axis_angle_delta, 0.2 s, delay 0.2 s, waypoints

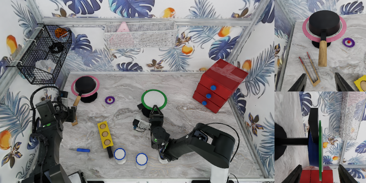R 339 -41 143, 100 -1 0, 0 0 100, 65. L 341 390 171, 83 -6 -56, -10 -99 -5, 52. Camera -116 58 874, 62 -1 -78, -1 -100 1

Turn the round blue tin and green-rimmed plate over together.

right position: 1.1 0.1 -0.9; rotation: 0.94 -0.15 0.30 1.0; gripper: 6.5
left position: 0.0 0.1 0.0; rotation: 0.37 0.82 -0.44 0.2; gripper: 5.2
